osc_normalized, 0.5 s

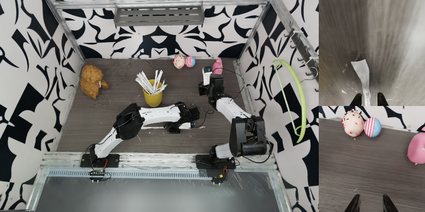R 405 -260 147, 82 11 -55, 17 -98 5, 28. L 183 -69 24, 16 23 -96, -99 -1 -17, 21. Camera -192 -35 917, 50 3 -86, 1 -100 -2

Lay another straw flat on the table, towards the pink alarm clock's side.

[-0.172, 0.268, 0.005, -0.009, -0.133, 0.065, 0.36, 0.027, 0.245, 0.248, -0.208, -0.098, 0.293, 0.55]
